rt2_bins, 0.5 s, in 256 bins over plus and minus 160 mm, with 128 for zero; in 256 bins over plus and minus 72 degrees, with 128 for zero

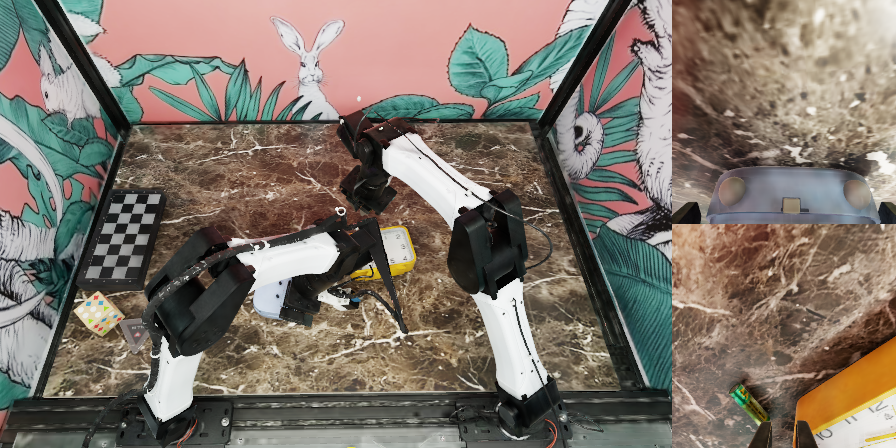R 413 -43 83, 8 13 -99, -60 -78 -15, 13. L 235 103 31, 9 42 -90, -99 17 -2, 95. Camera -83 20 836, 52 -1 -85, -1 -100 0

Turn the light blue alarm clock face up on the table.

0 128 128 128 128 128 128 221 128 128 128 128 128 128 68
